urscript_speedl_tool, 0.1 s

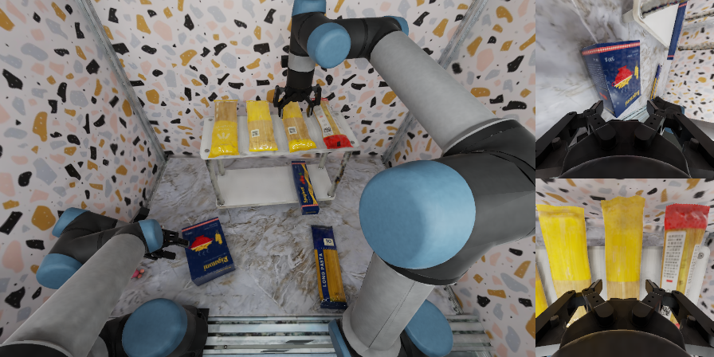R 97 408 617, 0 100 0, 99 0 10, 85. L -267 670 261, 75 66 2, 65 -75 14, 85. Camera 794, 1 77 64, 100 -2 0

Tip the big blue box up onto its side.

speedl(in_tool([-0.230, -0.145, -0.069, 0.00, 0.00, 0.00]), a=5) # right
rq_move(0) # right
speedl(in_tool([0.000, 0.000, 0.000, 0.00, 0.00, 0.00]), a=5) # left
rq_move(0) # left
